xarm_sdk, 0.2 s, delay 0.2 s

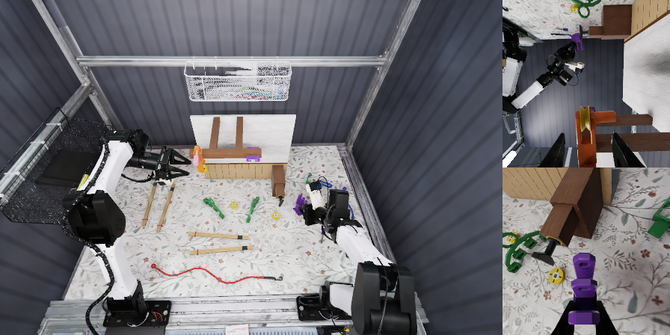R 318 -262 102, 66 39 -65, 31 -92 -24, 18. L 375 151 288, 0 -95 -31, 100 -1 3, 40. Camera -131 -53 891, 64 -2 -77, -2 -100 0
right.set_servo_cartesian([317.5, -262.0, 102.1, -159.8, -46.4, 3.6])
right.set_gripper_position(163)
left.set_servo_cartesian([374.9, 150.6, 287.9, 174.8, 72.1, 84.3])
left.set_gripper_position(375)

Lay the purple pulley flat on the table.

right.set_servo_cartesian([263.3, -249.7, 106.7, -151.9, -31.7, -4.8])
right.set_gripper_position(0)
left.set_gripper_position(380)
